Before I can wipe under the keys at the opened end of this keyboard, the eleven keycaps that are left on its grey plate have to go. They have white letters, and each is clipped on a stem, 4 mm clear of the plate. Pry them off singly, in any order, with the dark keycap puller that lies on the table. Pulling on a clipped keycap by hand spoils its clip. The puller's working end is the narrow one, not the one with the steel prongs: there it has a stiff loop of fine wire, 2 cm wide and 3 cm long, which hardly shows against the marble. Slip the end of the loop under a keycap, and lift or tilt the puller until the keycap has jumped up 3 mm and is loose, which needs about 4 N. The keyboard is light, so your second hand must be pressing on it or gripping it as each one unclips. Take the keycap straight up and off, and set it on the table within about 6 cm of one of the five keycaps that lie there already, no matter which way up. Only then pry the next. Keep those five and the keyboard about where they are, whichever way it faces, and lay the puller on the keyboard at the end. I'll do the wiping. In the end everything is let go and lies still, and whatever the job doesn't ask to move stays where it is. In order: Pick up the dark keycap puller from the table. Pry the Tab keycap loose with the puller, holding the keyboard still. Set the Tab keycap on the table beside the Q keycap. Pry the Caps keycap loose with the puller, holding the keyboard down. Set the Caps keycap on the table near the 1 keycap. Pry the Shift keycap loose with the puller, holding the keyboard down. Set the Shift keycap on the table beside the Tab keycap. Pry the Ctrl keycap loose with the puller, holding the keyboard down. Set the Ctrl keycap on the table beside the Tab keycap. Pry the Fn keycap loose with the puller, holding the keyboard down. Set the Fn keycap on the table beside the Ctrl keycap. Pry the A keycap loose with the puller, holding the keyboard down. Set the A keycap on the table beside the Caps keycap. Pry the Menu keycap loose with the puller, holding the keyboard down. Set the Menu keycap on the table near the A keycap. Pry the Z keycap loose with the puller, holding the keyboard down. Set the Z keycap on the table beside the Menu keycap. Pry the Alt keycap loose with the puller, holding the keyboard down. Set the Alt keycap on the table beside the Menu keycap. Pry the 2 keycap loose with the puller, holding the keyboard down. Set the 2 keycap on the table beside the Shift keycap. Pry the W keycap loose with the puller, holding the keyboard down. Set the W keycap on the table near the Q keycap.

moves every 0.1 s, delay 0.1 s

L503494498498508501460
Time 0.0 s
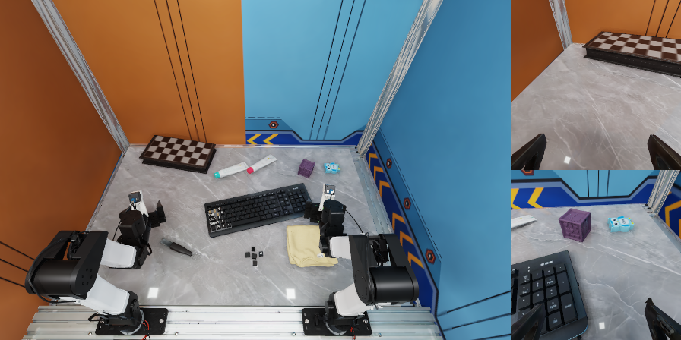C550 R563701378513544589599498487096 L396698376477531592597505523096

L506488496497516503460
L511486492496522504475
L518489489494526505500
L525500485491529505500
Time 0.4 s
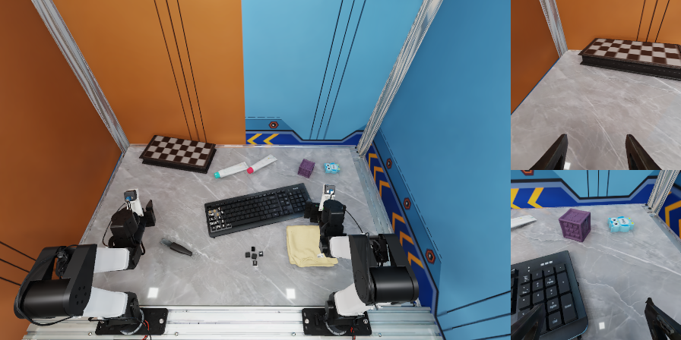C550 R563701378513544589599498487096 L396692375488529595599508510054

L527506483489531505500
L527507482489531505500
L528506482490532505500
L529502484492532505500
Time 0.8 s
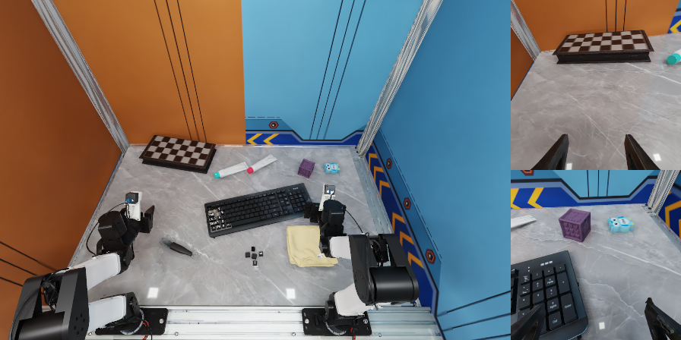C550 R563701378513544589599498487096 L401693369511538592598512484053

L529499484493532504500
L529499483493532504500
L528499481494532504500
L527500480494532504500
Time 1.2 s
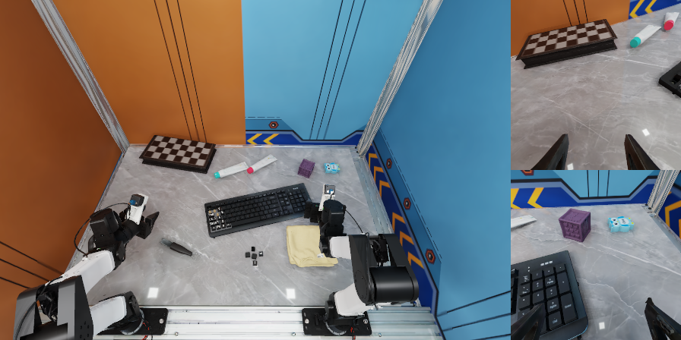C550 R563701378513544589599498487096 L408693366533545583589514457053

L527500478494532503500
L527501477494531503500
L526503476493531502500
L526505475493531502500
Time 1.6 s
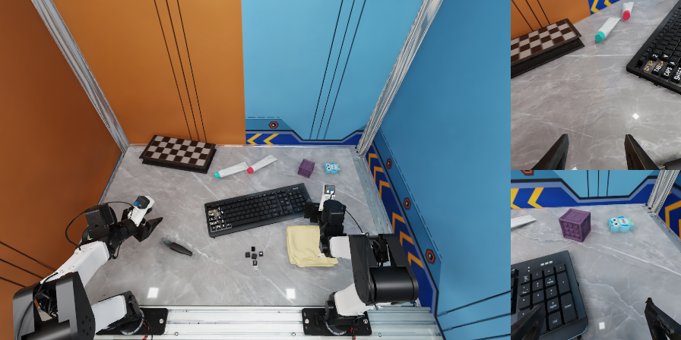C550 R563701378513544589599498487096 L414693361552552568573516433053

L525504474493530502500
L524503473493530502500
L525503472493530501500
L525503472493530501500
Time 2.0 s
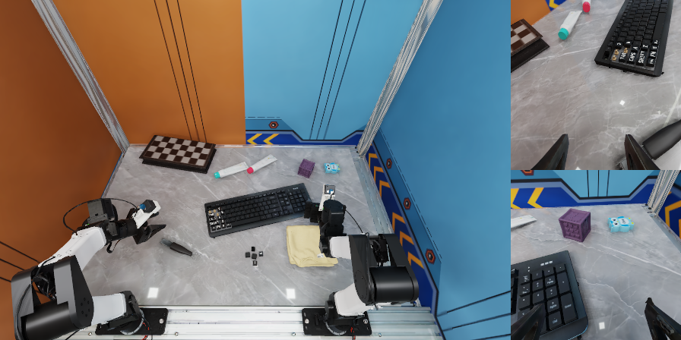C550 R563701378513544589599498487096 L418696357564559549552514416053

L526503471493530500500
L525503471493530500500
L523502471492529500500
L522503471492529500500
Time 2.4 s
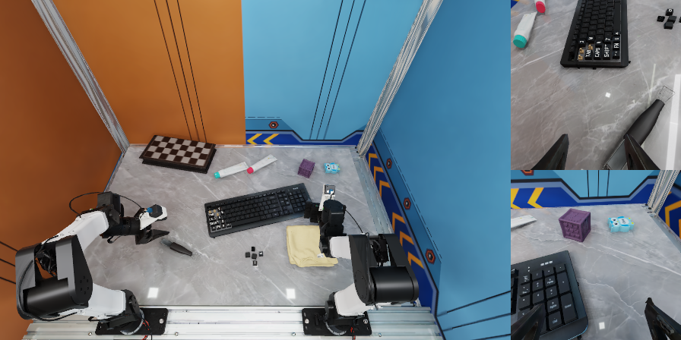C550 R563701378513544589599498487096 L425698352573564526525511404053

L520505471491528501500
L517507472491527502500
L514507474491524502500
L510504477492520501500
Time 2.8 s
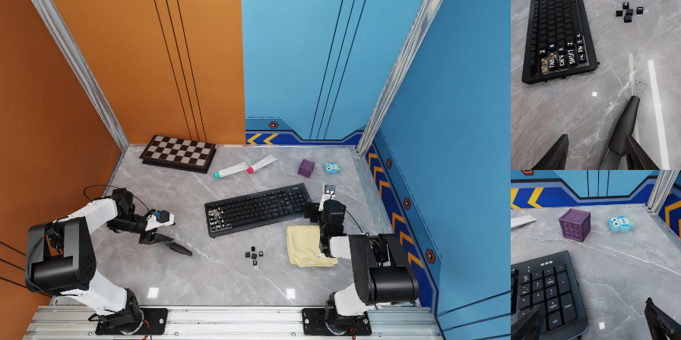C550 R563701378513544589599498487096 L430702347574567504498507400053

L507503480492515500500
L505503482492511500500
L505503484492510500500
L505503485492509500500
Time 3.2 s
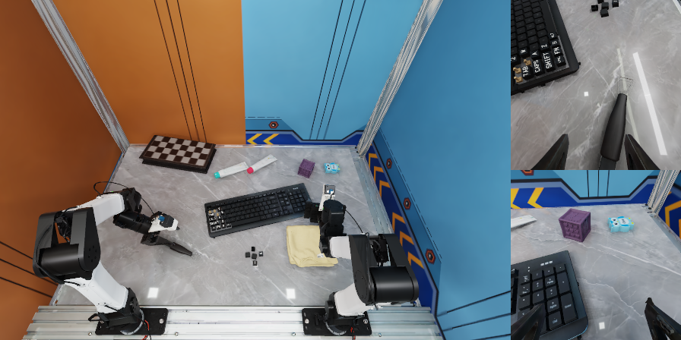C550 R563701378513544589599498487096 L431705344573568493485505401053

L505503486493508500500
L504501486493507499500
L504498487493504499500
L503496489493503499500
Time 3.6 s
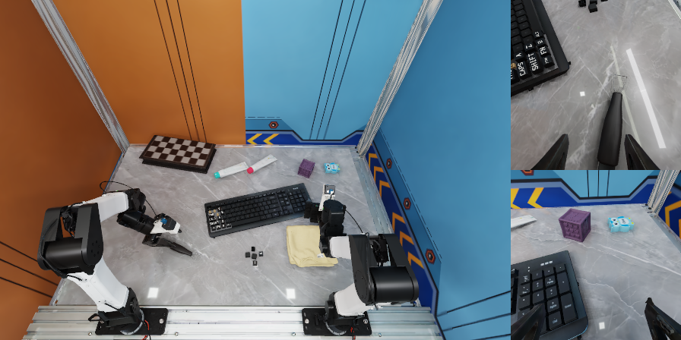C550 R563701378513544589599498487096 L432707343571569488479504402053

L503495490493502498500
L503494490493501498500
L503494489493501498500
L503495489493500498500
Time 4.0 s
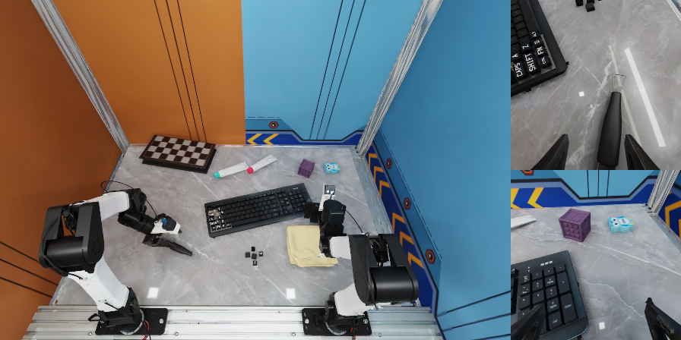C550 R563701378513544589599498487096 L432707342571569486477503403053

L502495491494500498500
L502497494496500499500
L502498497
L501499499
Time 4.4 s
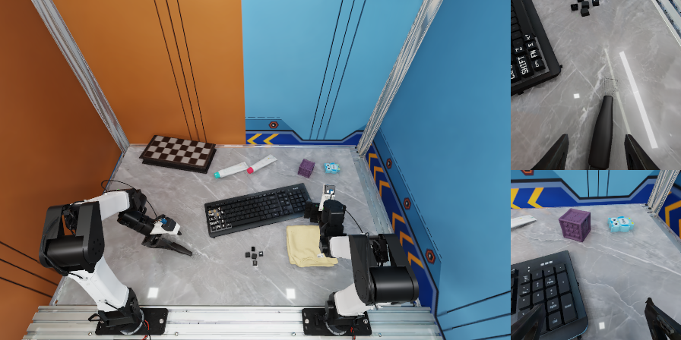C550 R563701378513544589599498487096 L432706340571568482477499403053

hold
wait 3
L499508500
L498515499501498499500
L498520498
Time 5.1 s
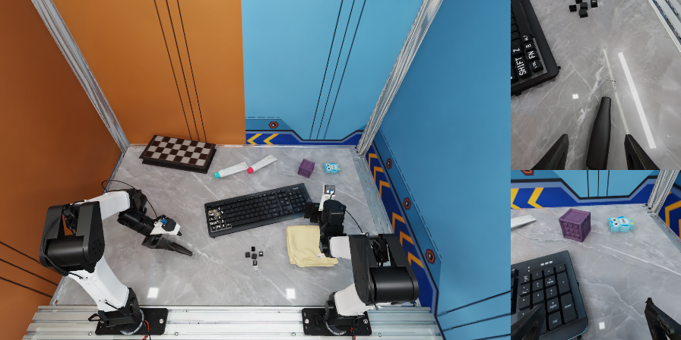C550 R563701378513544589599498487096 L433707340571568482477498403053

L499520497
L498517500502498500500
L498515502503498500500
L499514502502498500500
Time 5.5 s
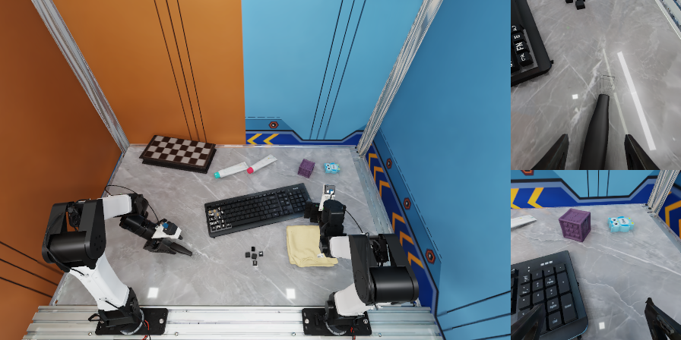C550 R563701378513544589599498487096 L433711339571568482477498403053

L499514501
L499514501
L499513500
L499511500
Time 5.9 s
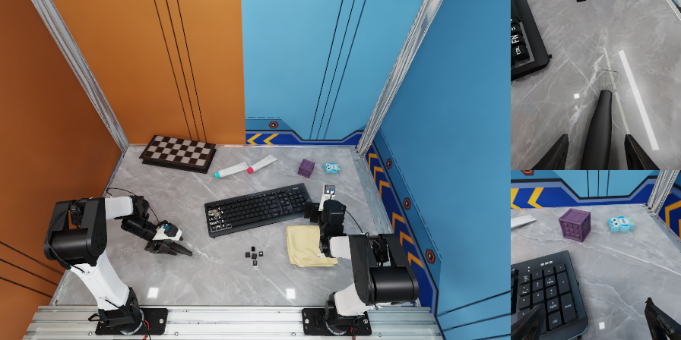C550 R563701378513544589599498487096 L432715339571568482477499403053

L499508500
L499506499
L499505499
L499504498
